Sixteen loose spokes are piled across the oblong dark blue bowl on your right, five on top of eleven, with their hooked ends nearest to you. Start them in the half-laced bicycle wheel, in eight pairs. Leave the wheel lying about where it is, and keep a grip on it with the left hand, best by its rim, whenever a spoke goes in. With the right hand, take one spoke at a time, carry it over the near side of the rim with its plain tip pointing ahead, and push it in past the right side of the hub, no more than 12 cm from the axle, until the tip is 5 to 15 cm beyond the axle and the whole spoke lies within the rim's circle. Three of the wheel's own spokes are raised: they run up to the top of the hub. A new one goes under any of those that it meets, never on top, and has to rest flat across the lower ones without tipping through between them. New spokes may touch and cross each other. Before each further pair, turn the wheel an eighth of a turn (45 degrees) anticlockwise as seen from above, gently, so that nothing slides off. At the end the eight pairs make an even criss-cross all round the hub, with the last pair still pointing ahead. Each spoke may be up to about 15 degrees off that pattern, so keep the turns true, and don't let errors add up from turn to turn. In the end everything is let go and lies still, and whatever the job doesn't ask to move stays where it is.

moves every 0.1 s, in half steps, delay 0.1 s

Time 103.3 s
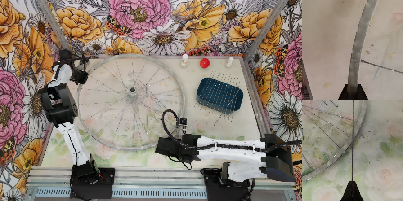C559 R533705320502585552599505489001 L407714414504591542594510468012

R427514435492482507500
R439512445492486507500
R446516445492494504500
R447520441492498501500
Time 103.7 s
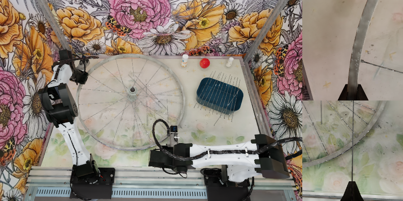C559 R523705311494586551600508499001 L407714414504591542594510468012

R440522430493498499500
R458522444492500497500
R467534448494504495500
R468546450494506495500
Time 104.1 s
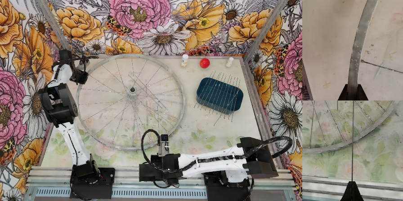C559 R513706302490586550599511502001 L407714414504591542594510468012

R460558441495504493500
R470550451497504495500
R467540471495504496500
R463532486497506498500
